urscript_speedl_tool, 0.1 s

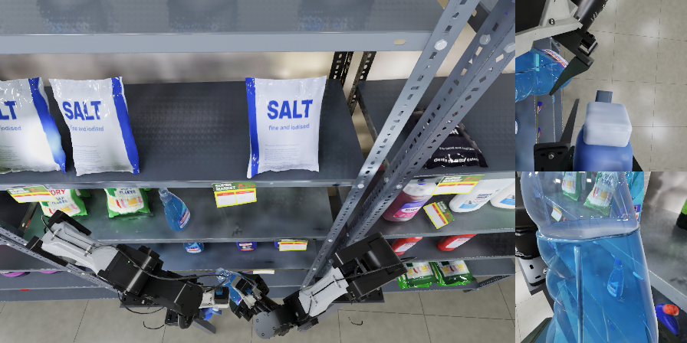R -78 886 190, -77 26 58, 59 -3 80, 72. L -146 775 109, 38 91 -14, 0 -15 -99, 31. Camera 1358, -1 83 55, 100 1 0

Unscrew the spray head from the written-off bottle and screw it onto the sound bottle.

speedl(in_tool([0.065, 0.096, 0.080, -0.45, 0.10, 0.10]), a=5) # right
rq_move(167) # right
speedl(in_tool([0.003, -0.001, -0.003, 0.00, 0.00, 0.00]), a=5) # left
rq_move(255) # left
